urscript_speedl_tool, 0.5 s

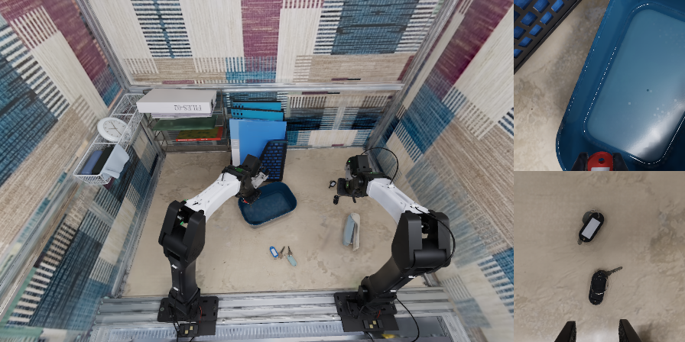R 368 784 514, 3 89 45, 99 3 -13, 34. L -29 780 487, 16 94 31, 73 10 -68, 20. Camera 892, -1 78 62, 100 1 0

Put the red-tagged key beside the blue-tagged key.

speedl(in_tool([0.000, 0.000, 0.000, 0.00, 0.00, 0.00]), a=5) # right
rq_move(160) # right
speedl(in_tool([-0.001, -0.005, 0.000, 0.02, 0.00, -0.01]), a=5) # left
rq_move(255) # left
